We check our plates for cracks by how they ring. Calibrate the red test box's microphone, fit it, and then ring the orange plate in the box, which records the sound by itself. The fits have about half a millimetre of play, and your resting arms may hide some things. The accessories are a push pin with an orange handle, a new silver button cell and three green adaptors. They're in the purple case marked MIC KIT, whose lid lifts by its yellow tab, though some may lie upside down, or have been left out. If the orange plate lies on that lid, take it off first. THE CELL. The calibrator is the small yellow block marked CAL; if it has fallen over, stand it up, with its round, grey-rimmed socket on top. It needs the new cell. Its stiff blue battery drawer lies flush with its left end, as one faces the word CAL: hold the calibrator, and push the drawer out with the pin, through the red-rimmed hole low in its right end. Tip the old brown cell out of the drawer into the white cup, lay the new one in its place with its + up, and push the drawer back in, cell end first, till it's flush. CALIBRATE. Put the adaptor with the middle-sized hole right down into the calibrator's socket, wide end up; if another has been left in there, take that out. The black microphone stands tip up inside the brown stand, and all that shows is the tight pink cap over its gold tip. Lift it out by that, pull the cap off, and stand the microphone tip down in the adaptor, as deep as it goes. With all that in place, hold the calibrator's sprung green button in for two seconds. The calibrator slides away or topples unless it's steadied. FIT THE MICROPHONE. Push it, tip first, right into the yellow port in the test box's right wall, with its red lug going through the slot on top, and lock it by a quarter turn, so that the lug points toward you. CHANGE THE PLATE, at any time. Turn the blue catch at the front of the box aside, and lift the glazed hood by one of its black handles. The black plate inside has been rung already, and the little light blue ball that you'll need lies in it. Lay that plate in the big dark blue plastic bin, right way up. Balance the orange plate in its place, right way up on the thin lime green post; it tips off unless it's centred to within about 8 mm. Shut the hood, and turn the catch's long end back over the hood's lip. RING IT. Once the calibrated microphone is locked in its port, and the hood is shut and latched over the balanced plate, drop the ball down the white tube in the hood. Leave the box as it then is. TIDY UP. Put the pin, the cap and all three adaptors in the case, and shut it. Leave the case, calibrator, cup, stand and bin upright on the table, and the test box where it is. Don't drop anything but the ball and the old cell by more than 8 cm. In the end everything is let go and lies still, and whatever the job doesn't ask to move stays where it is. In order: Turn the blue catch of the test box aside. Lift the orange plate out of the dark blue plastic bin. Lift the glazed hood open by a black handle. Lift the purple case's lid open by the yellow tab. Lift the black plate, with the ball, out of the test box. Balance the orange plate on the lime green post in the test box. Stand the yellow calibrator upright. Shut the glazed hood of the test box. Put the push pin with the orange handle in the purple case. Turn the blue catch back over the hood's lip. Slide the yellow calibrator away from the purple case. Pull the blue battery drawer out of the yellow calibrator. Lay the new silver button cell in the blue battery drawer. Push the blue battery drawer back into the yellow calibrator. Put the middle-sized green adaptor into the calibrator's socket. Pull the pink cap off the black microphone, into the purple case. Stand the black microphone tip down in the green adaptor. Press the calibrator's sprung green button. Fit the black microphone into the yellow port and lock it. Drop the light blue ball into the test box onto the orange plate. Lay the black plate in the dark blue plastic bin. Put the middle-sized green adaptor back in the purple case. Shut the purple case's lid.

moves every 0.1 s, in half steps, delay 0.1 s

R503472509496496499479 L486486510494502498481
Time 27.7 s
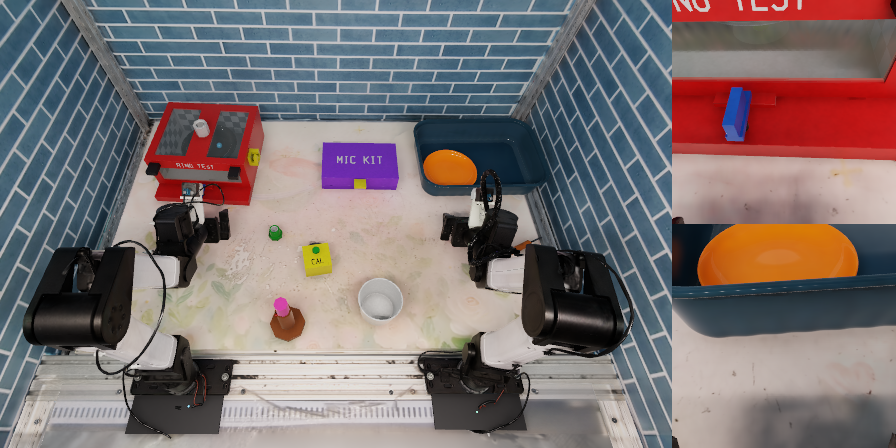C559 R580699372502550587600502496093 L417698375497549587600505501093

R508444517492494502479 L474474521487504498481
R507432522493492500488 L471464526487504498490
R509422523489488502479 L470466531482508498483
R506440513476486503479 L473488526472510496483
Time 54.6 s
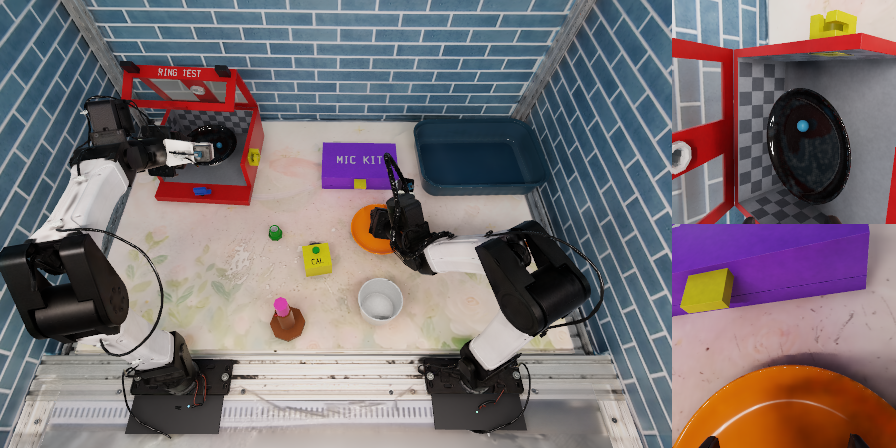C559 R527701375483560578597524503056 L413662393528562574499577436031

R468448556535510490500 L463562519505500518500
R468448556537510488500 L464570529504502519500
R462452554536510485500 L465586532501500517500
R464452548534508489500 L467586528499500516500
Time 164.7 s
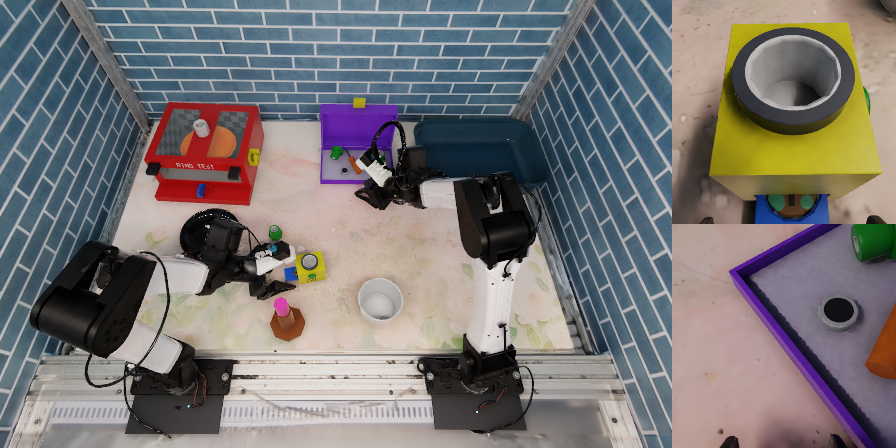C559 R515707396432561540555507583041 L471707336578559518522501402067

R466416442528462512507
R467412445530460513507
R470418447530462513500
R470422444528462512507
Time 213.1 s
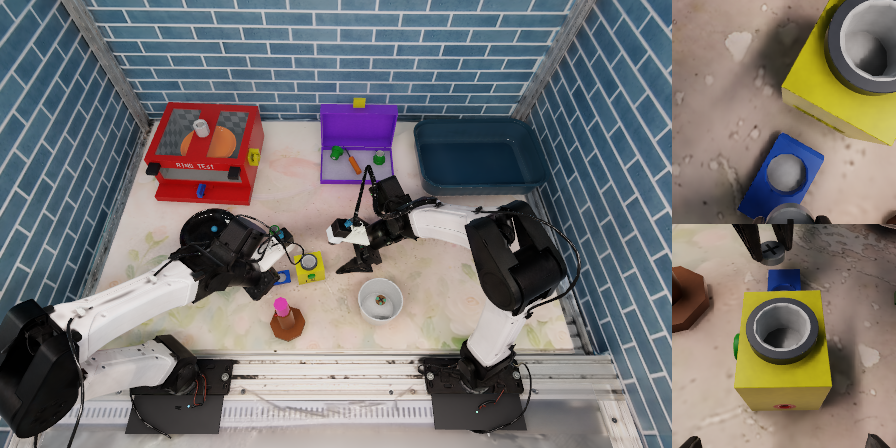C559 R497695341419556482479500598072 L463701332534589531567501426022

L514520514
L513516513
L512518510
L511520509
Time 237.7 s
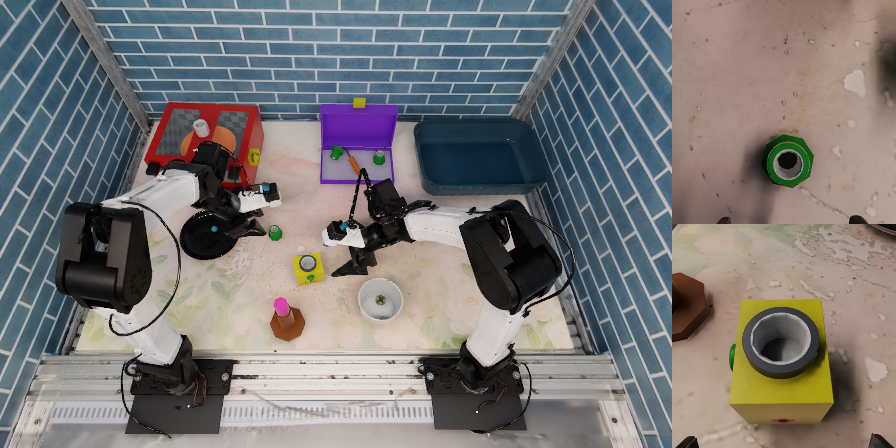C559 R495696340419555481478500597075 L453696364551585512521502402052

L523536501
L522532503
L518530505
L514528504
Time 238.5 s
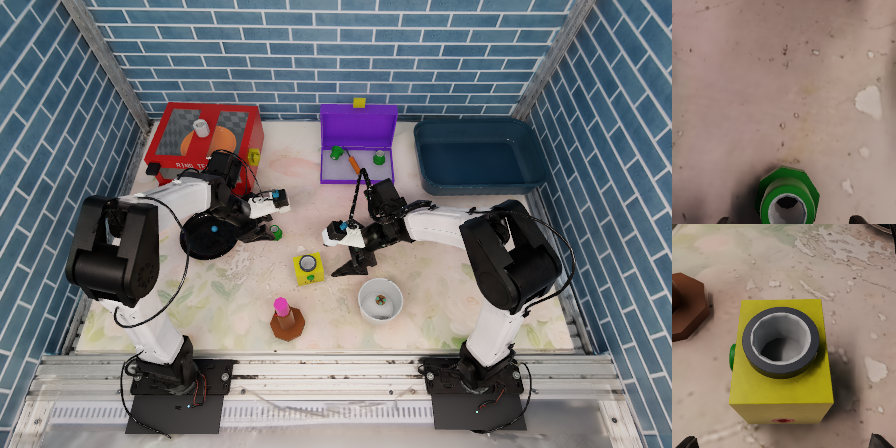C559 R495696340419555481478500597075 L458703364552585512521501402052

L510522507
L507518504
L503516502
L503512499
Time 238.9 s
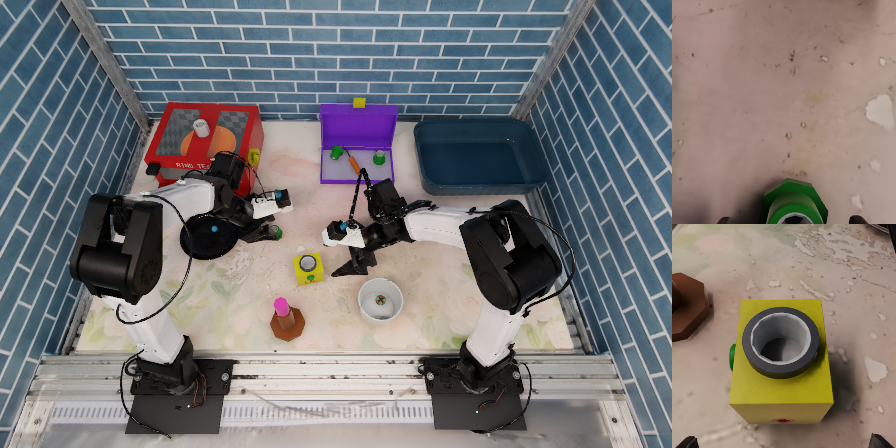C559 R495696340419555482478500597075 L459704365552584513522502403052

L501514498
L502514497
L502514497
L501512498
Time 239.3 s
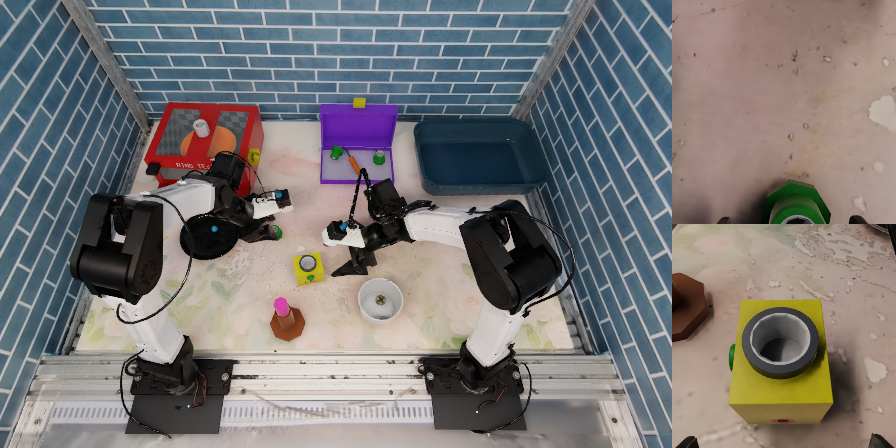C559 R495696340419555482478500597075 L459705365552585513523501403052

L500506500
hold
hold
hold
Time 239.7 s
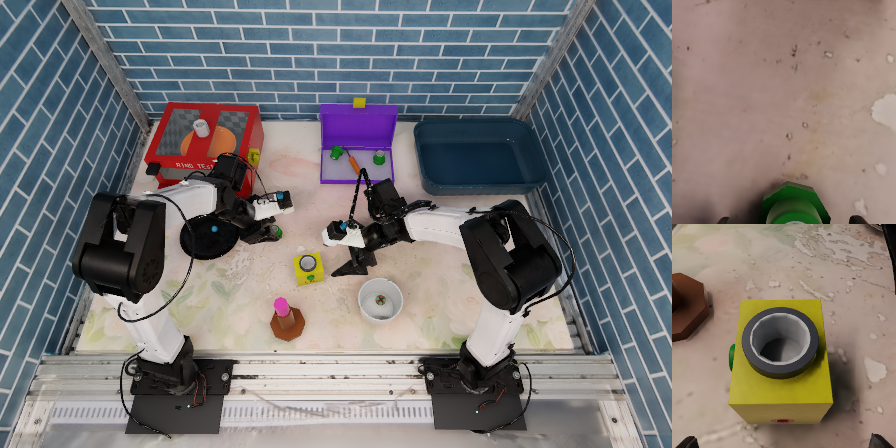C559 R495696340419555482478500597075 L459706365551585513524501403052

hold
R507490504485508497500 L500498500500500500460
R511478509469514496500 L500500500500500500460
R517470511457520496500 L500500500500500500466
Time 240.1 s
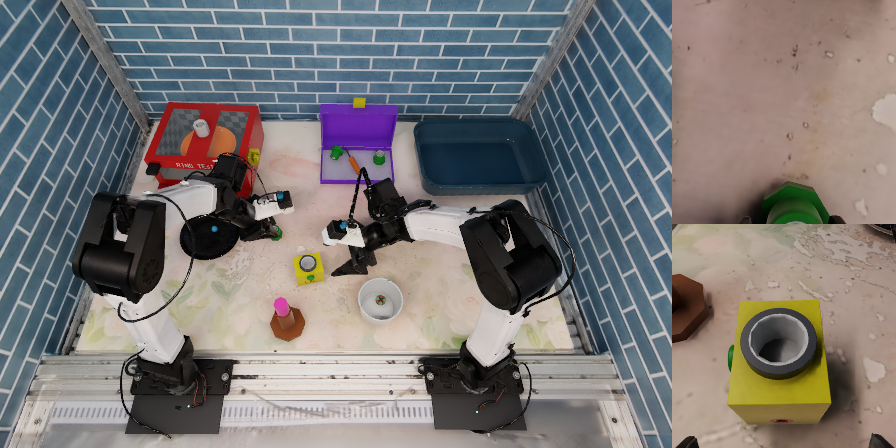C559 R495696341419555482479501598075 L459706365551585513524501403029

R520468506447524496500 L500500500500500500476
R522472495441524495500 L500498500500500500476
R522474493438524495500 L500498500500500500476
R519472496438524495500
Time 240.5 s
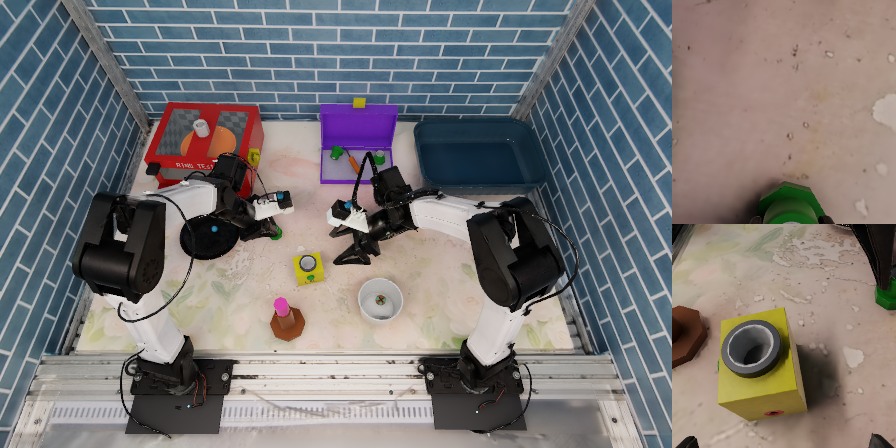C559 R498690345417552481492523597075 L459706365551585513524501403025

R519472496437524494500
R518474495441522495500 L500470500503500499490
R517474492446520495500 L502440501
R515478491452516497500 L502416504506500499490
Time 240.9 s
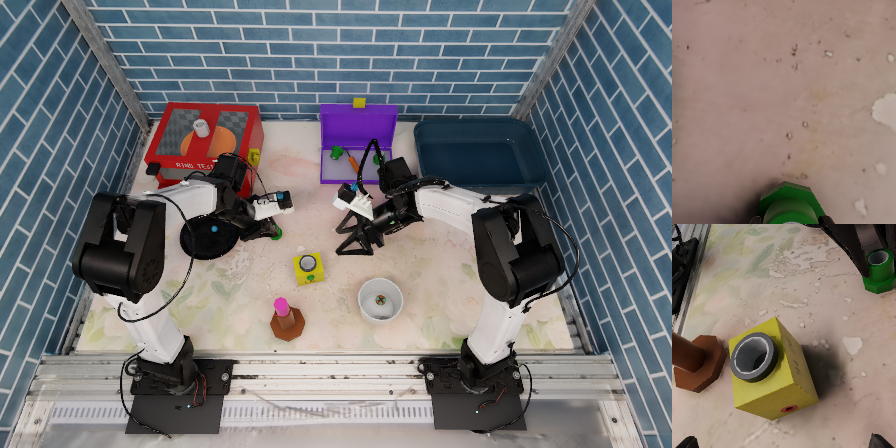C559 R500686347416550479503543590075 L459706365550585513524500403025

R514476493449518497500 L511400502520508494490
R517474497445520497500 L519400496532514492490
R517470499442522498500 L525422483540520490490
R519466500440524496500 L530444479543524490490
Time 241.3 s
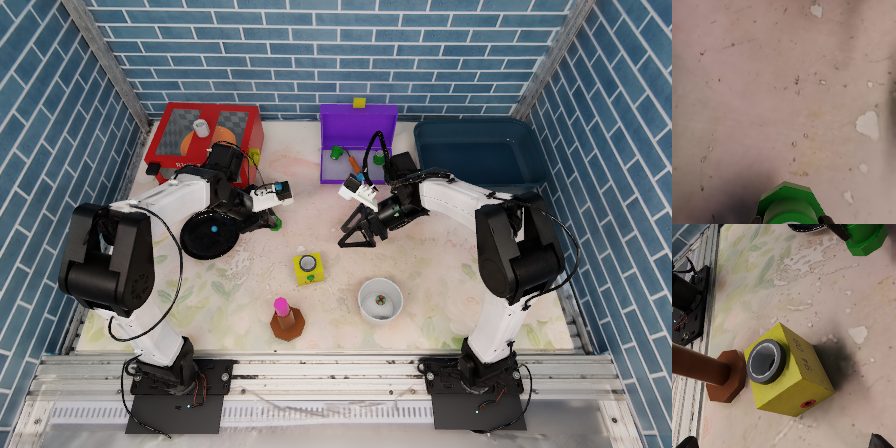C559 R502682348414546477512561579075 L460694365552583519522508403025

R517464499440524496500 L532458485548526489490
R518462498440524496500 L535454497554528488490
R517464499439524498500 L538446504559528484490
R517464499437524497500 L542440506561530483490
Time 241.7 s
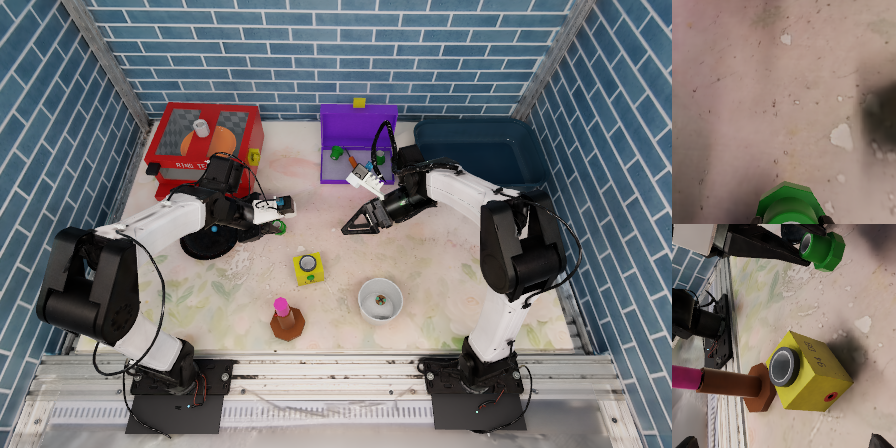C559 R505677351412542477522577560075 L464691360556578527512524404025

R516464501437524497500 L542438506563530481490
R516462501437524497500 L543436504564530482490
R518462502439526498500 L543436504564530482490
R518462502439526498500 L543432504564530482490
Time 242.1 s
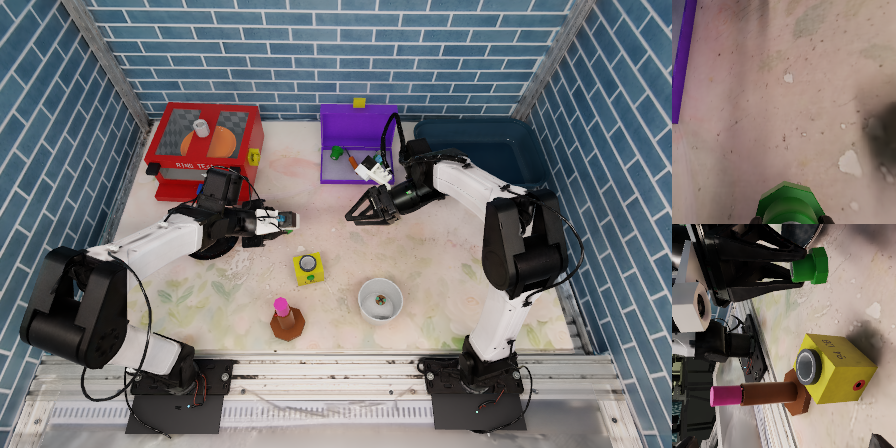C559 R508671353410538479530590532075 L469688357565566537501548412025

R518462502440524496500 L543430504564530482490
R517456504442524498500 L542430501564530482490
R517452504443524499500 L542430499566530484490
R518456502442524498500 L540428498567530482490
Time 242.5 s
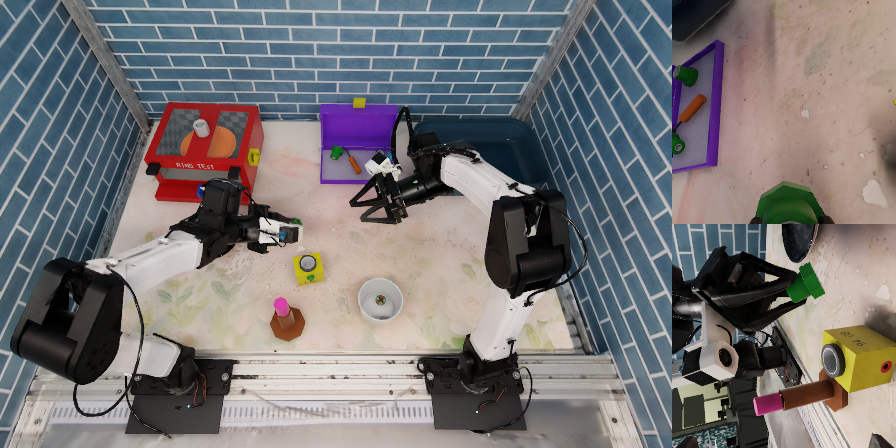C559 R510667355408535481534594508075 L473685356572555541495564424025

R492464494448522499500 L541428496567528482490
R466470490457520500500 L539428495567528482490
R467476485471514500500 L540430493566528484490
R476474486486508503500 L538434494564528482490
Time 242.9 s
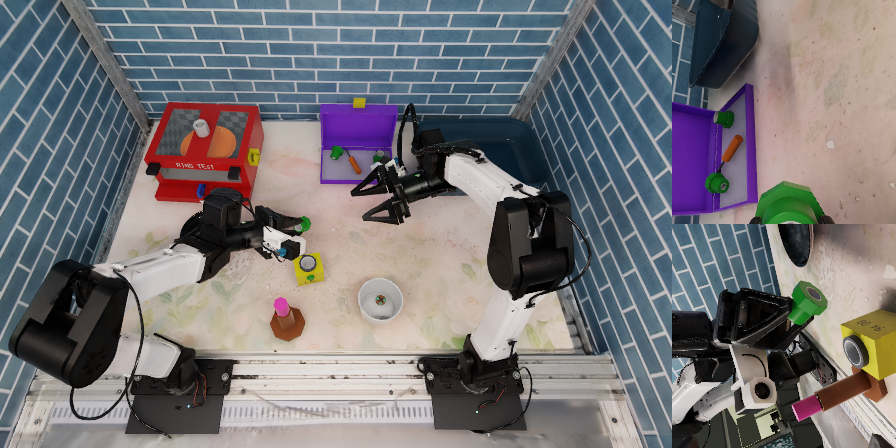C559 R509665356407533483536591481075 L478681354580541543490581442025

R491474496495504504500 L538440494564530482490
R499482494 L535444490563530484490
R501484491 L536442485563528484490
R501484491 L537434484566528484490
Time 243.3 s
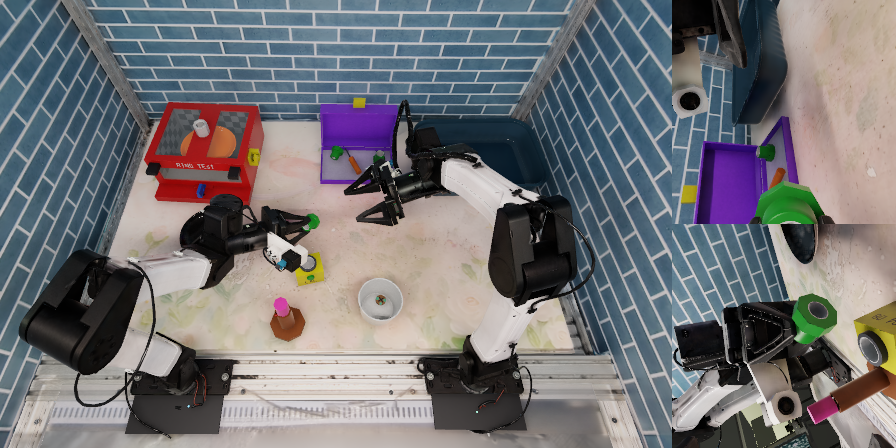C559 R507664356407532483535590475075 L483678353588526540489592463025

R501486491 L527444489552522486490
R501488491 L521448490549518487490
R502494494 L518452488547518488490
L519456486544516488490
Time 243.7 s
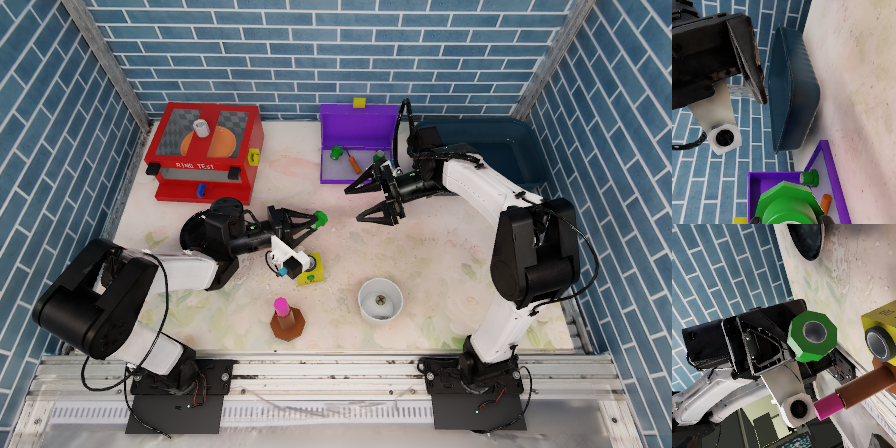C559 R507661355406531483534591476075 L488673352593513535492599485025

L515462488534514492490
L512462489534512492490
L512464489534512492490
L514466490534512492490
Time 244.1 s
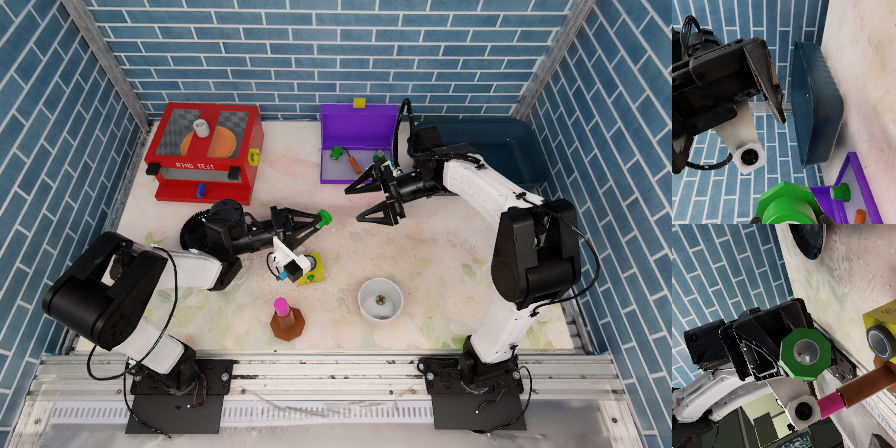C559 R507661355406531483534591476075 L490671350595506531494600497025

L515466491534512492490
L511466495529508493490
L507468497524506492490
L504470501519504493490
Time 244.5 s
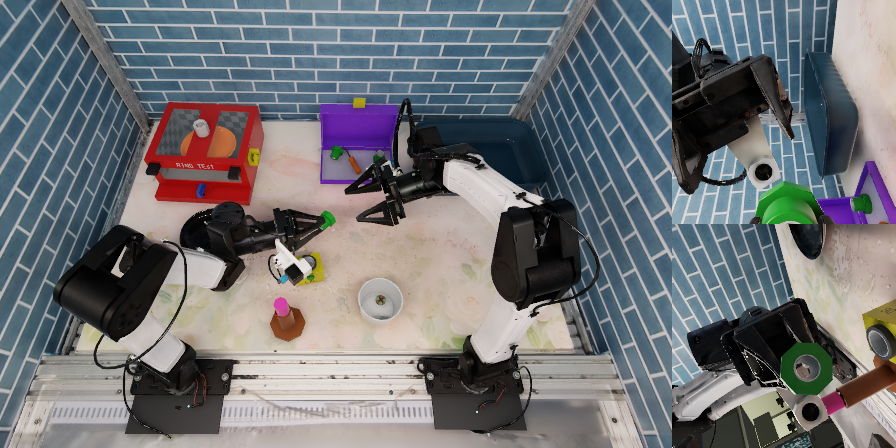C559 R507661355406531483534591476075 L491670349596502527496600506025

L503474502516502494490
L503476502515502495490
L502476501514502497490
L502480501511502498490
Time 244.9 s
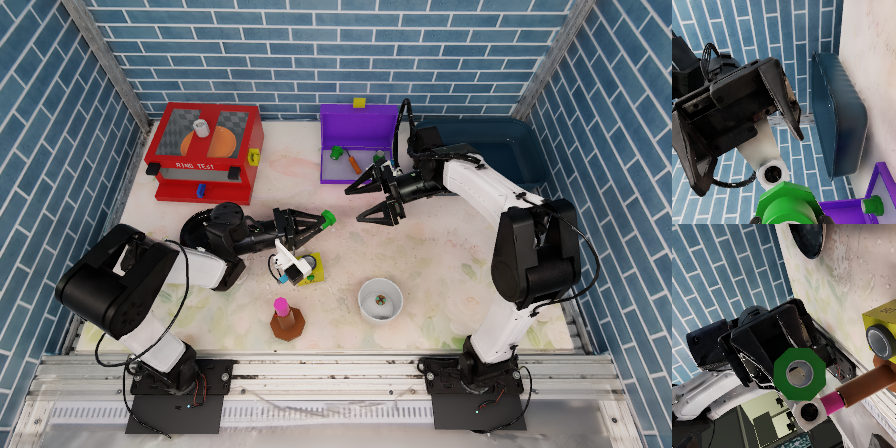C559 R507661355406531483534591476075 L491669349597501526497600508025

L501484503507500497490
L501488503
L499492502
L499496502
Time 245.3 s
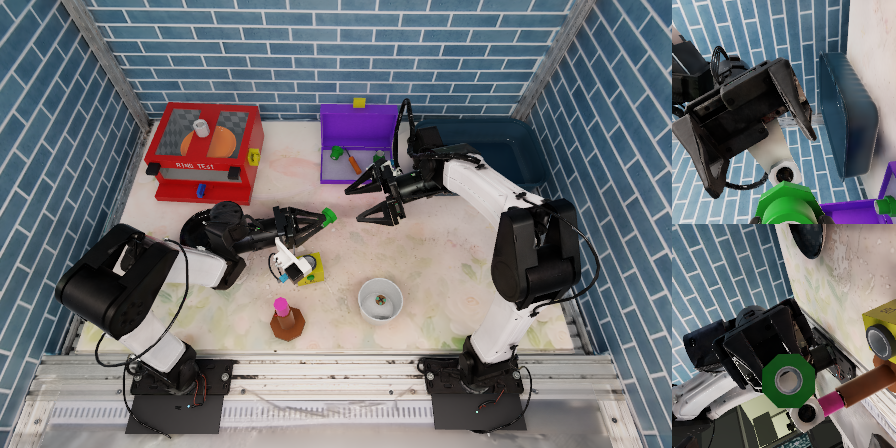C559 R507661355406531483534591476075 L492667349597498525498599512025

hold
hold
R481508497
R464514493502502501500
R464512496
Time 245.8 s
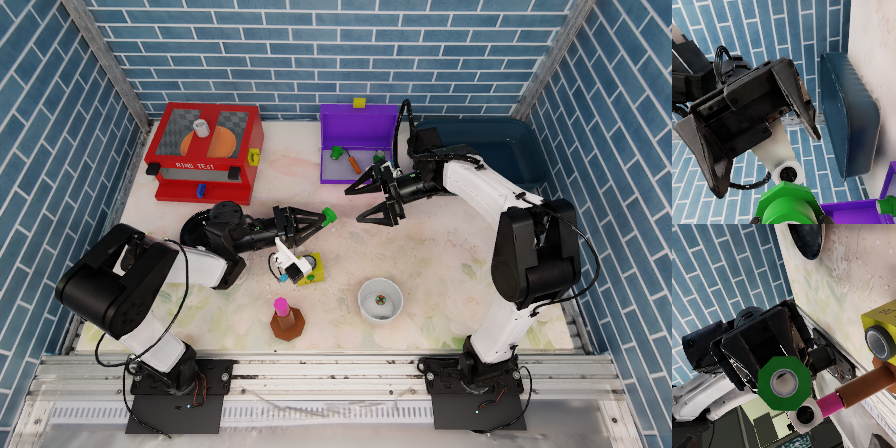C559 R506664354406530483534590474075 L492667349597498525498599512025

R460500500506502502500
R463490509509504501500
R466492508510506499500
R472492506508504498500
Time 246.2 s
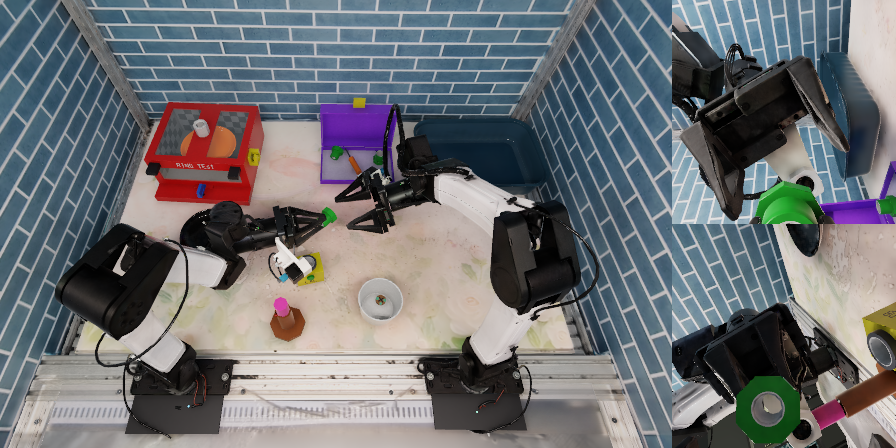C559 R501666352406529482533591474075 L492667349597498525498599512025

R477492509508504498500
R479492510507504500500
R478496507506504499500
R476498503506504499500
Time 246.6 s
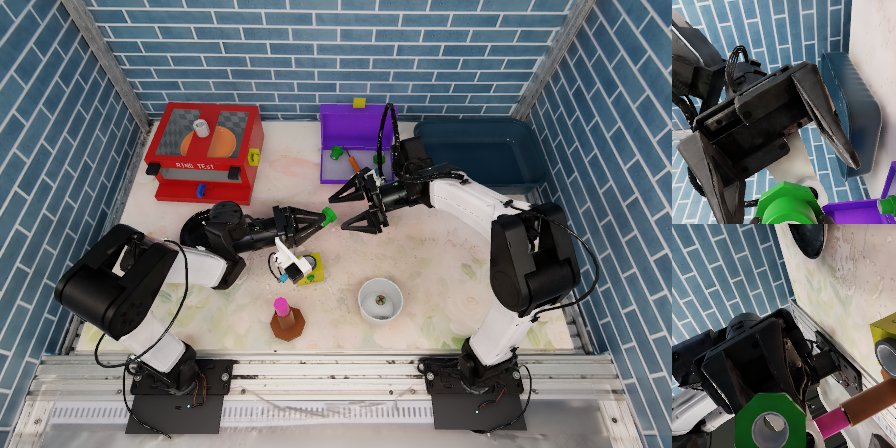C559 R498666352406529483533591474075 L492666349597498525499599513025

R475498505506504499500
R480496506507504497500
R485492509507504497500
R491492511507504497500
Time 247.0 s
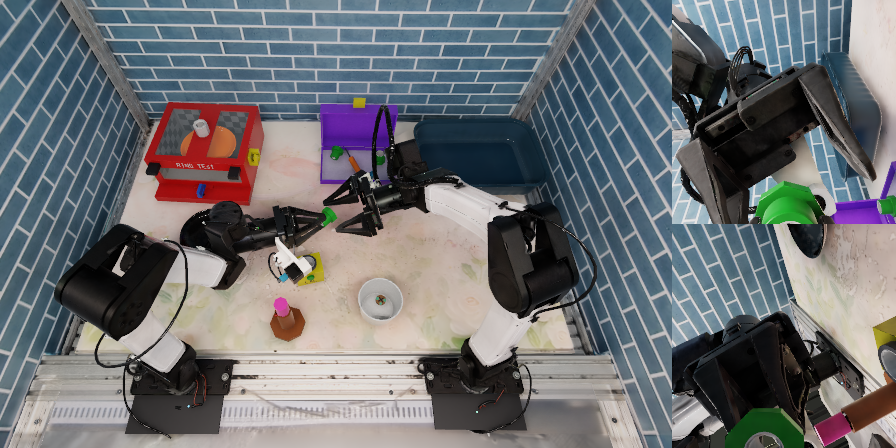C559 R495667352406529482533591474075 L492666349597498525499599512025

R492492509506504499500
R492490509507504500500
R493490507507504500500
R494492506506502499500
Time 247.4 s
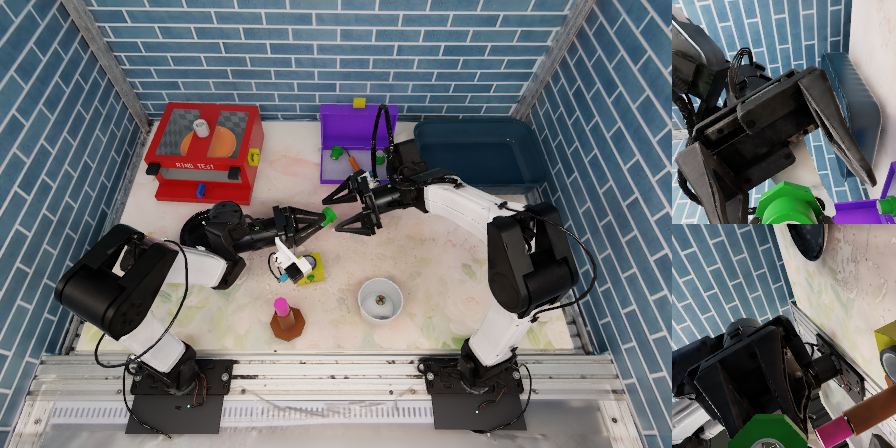C559 R495667352406530484533591474075 L492666349597498525499599512025

R498494503
R499496502
R499496502
R499494502
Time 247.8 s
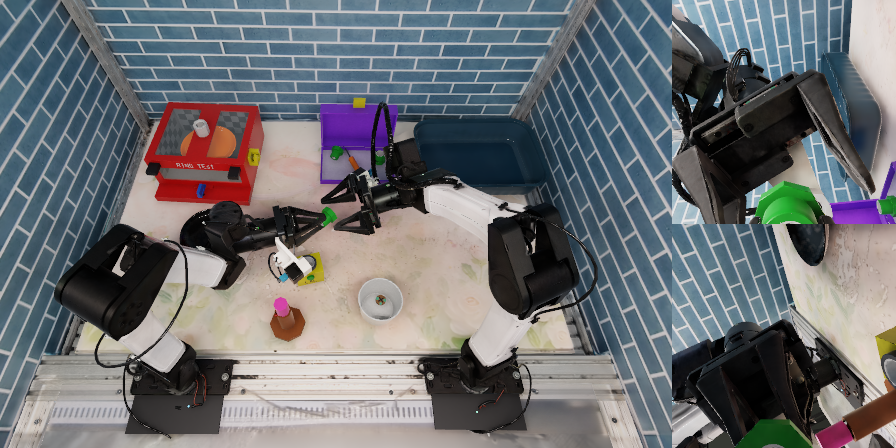C559 R495667353406531485534591475075 L492666349597498525499599512025

R500494500
R500496500
R500496500
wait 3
R500498500502500501460
R500498500500500500460
R500498500500500500460
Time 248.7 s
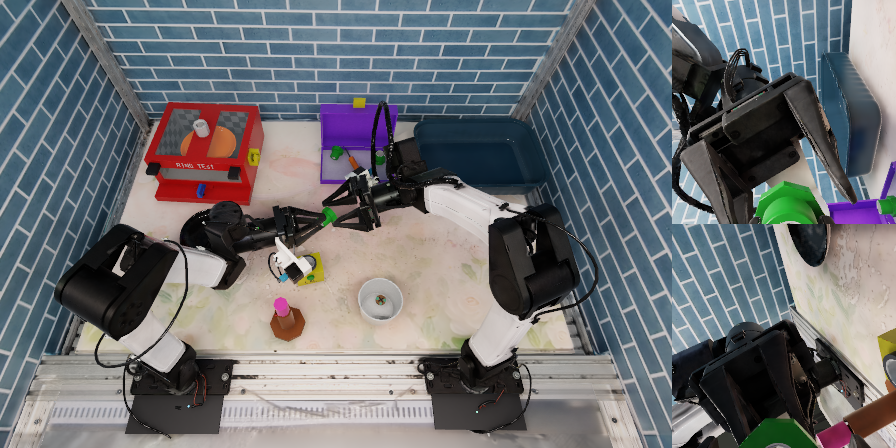C559 R495666353406530485533591475037 L492666349597498525499599512025

R500500500500500500464
R500502500500500500468
R500502500500500500468
R500502500500500500468
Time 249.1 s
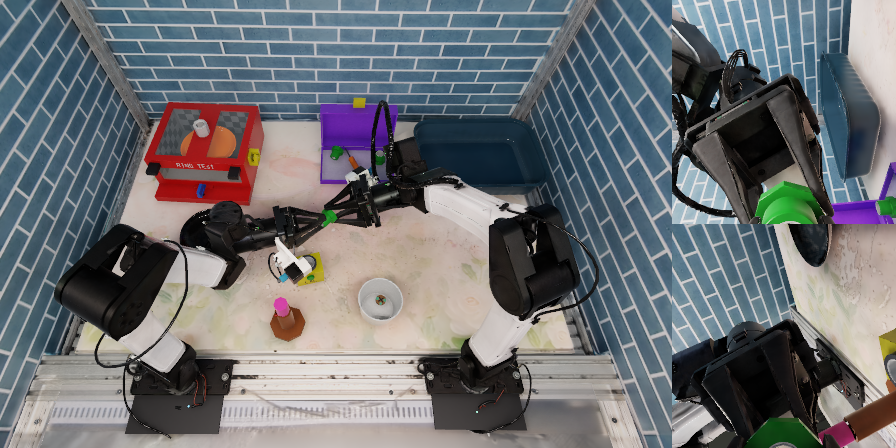C559 R495666353406530485533591476033 L492667349597498525498599512025

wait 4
L500500500502500501529
L500500500502500501529
L500500500502500501525
hold
hold
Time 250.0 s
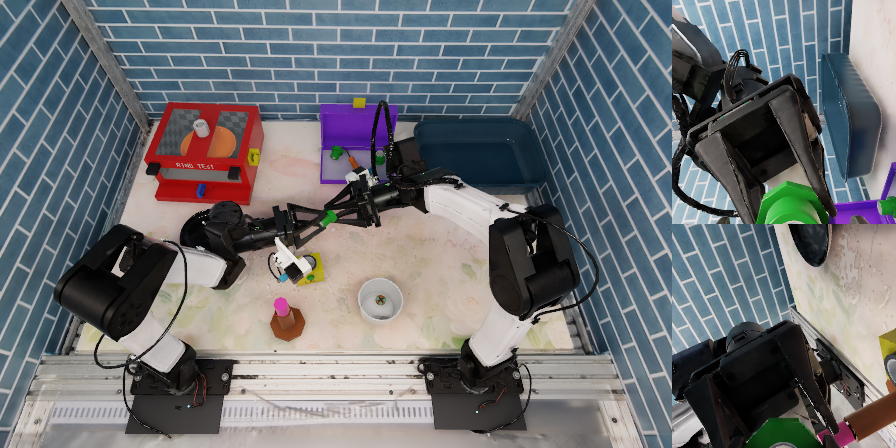C559 R495666353406530485533591476033 L492666349597498525499599512053

hold
R517496504503498499490 L471492500497498501500
R533490508506498499490 L445480500
R538486508506498499490 L435478498496498499500
R524494499518492495490 L444488475477494499500
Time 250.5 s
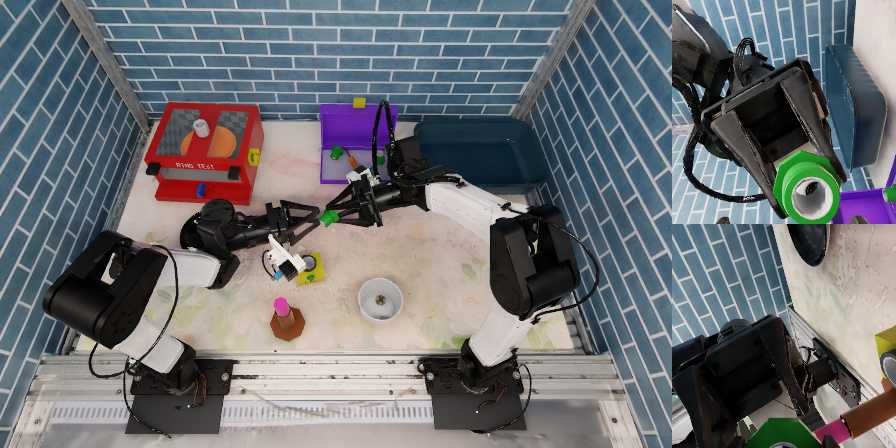C559 R496665353406531485534591478033 L487662350596497528499599515053

R507506483528482490490 L457504453457492500500
R493514474536478485490 L461508439442488500500
R487518472543476483490 L464508442438484500500
R489524473544476481490 L464520450430482501500
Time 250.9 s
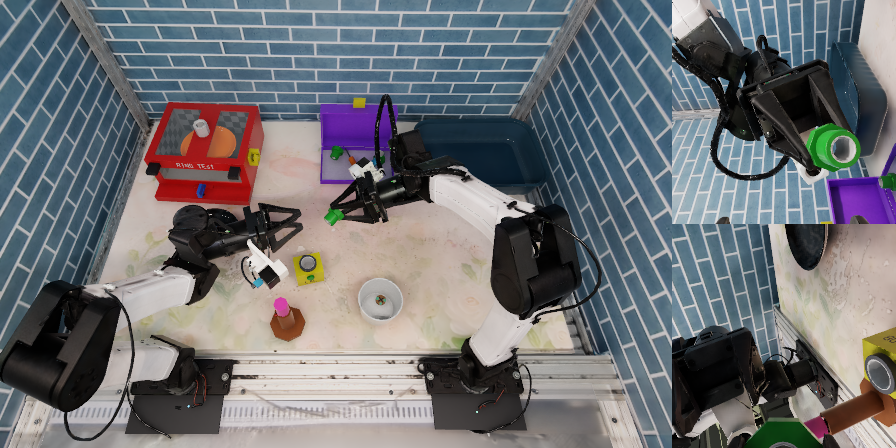C559 R497665352408537484538592494033 L479656342595497532501600506053

R491520477546478480490 L464534452422480501500
R492516483548478481490 L464538452420478502500
R492514483550478483490 L464538452418478504500
R494512484550478483490 L467542452417478505505
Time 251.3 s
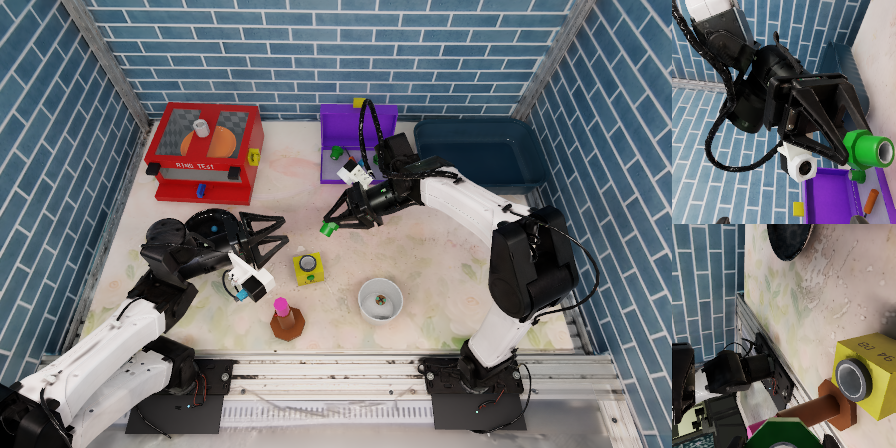C559 R494669348415550483546586522033 L472651331591504541504598481053

R493514486550478483490 L469540453417478505505
R493516486550478483490 L470534454421478503500
R494518487550480483490 L471540457421478503500
R494520487550480483490 L474544459424476503500
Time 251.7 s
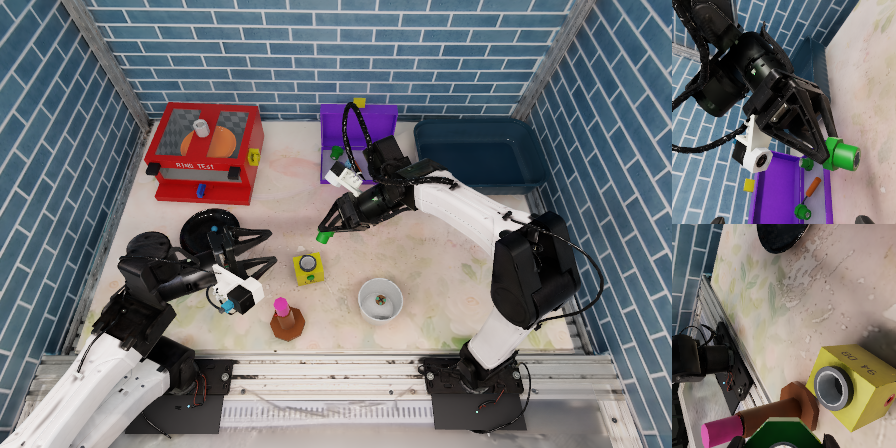C559 R492670345421559486547574547033 L468650323587516546508588454057

R496524488550480483490 L477542459427476502500
R495526489550480483490 L480542461430476501500
R495526489549480480490 L479540467432474501500
R494522491551480481490 L481540471435472500500
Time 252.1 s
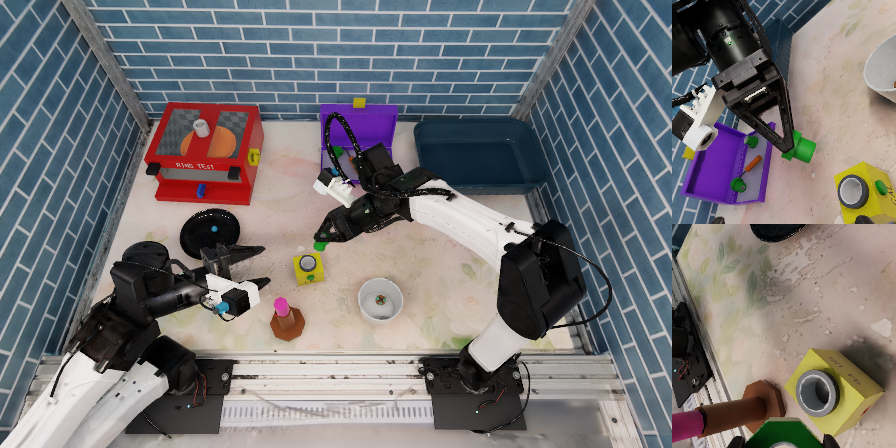C559 R490673341427568493546557568033 L465655316583531546512571430057

R493520493551480481490 L484538470438472500500
R494520494550482483490 L487538472439472498500
R495522497550482483490 L487536477441470499500
R495520497552482484490 L489536481441470499500
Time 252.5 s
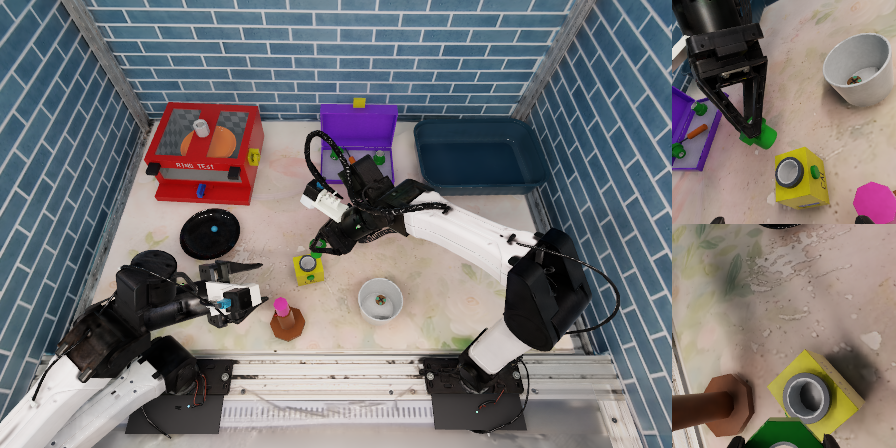C559 R487675338433574501540535585033 L464661310579545543519548415057

R494518498552482484490 L492534480443470499500
R494516498549482484490 L493534481445470500500
R495514504543486485490 L495532485450472500500
R498512506538490487490 L495526489457474500500
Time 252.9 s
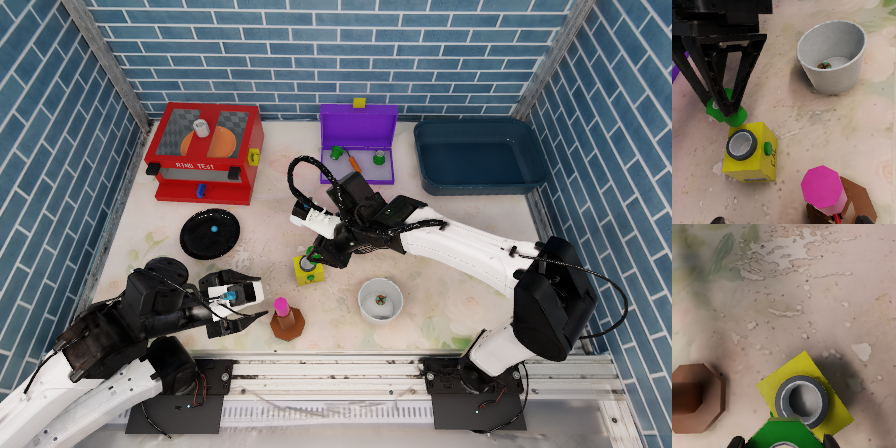C559 R485678335437577511532512594033 L463666306574555538528525408057

R502510508525494490490 L497520493464478500500
R503504509518498495490 L500514493469482499500
R505502511511500498490 L502512494474486500500
R504502508506502499490 L503510492475488498500
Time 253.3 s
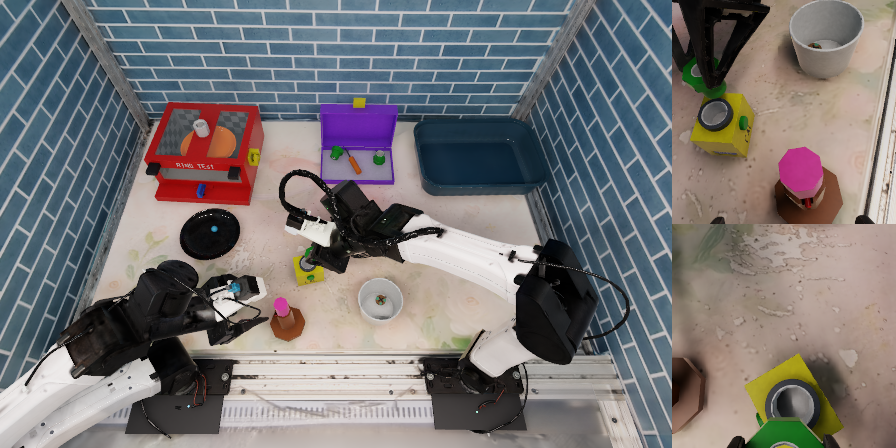C559 R485679335440578517529502596033 L463670304571562535536511407057

R504502505 L503510492478488497500
R502502504 L504506493482492498500
R503502502 L505504496487494498500
L504502501491496499500
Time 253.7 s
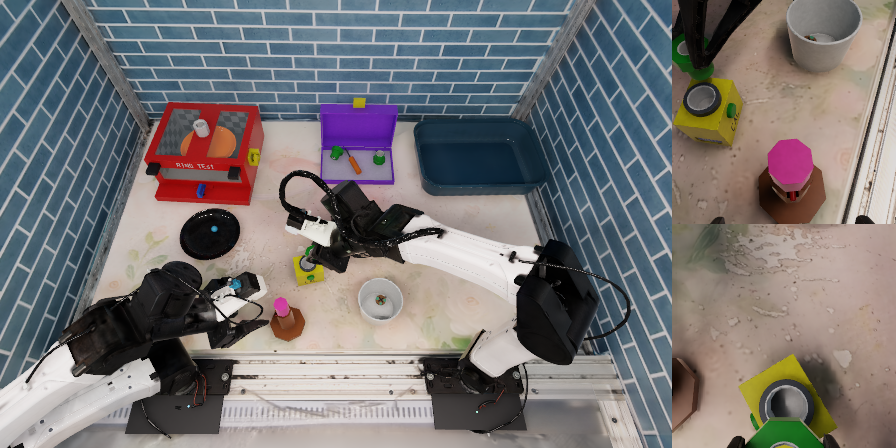C559 R485679336440578518529501596033 L463671303570564533540503408057

L504502501494498501500
L504500501
L504500501
L503498502
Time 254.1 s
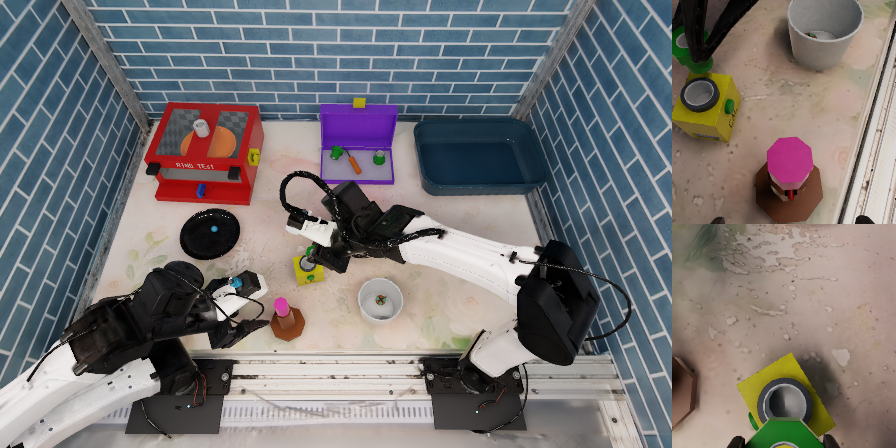C559 R485679336440578518529500596033 L463672303569565532541502409057

L503494502
L502494501
L502494501
hold
